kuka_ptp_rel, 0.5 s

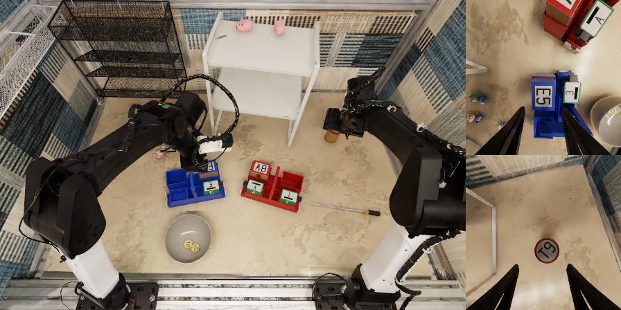R joints -2 112 86 -32 6 11, 493 -346 112, 51 -14 -85, -27 -96 -1, 72. L joints -27 108 91 -60 11 52, 349 97 124, 8 -26 -96, -98 -19 -3, 52. Camera -2 0 744, 52 1 -86, 0 -100 -1

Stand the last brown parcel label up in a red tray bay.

R: PTP_REL {A1 -0.09, A2 2.61, A3 -0.11, A4 2.61, A5 -0.04, A6 -0.07}
R: GRIP(71.6)
L: GRIP(51.3)
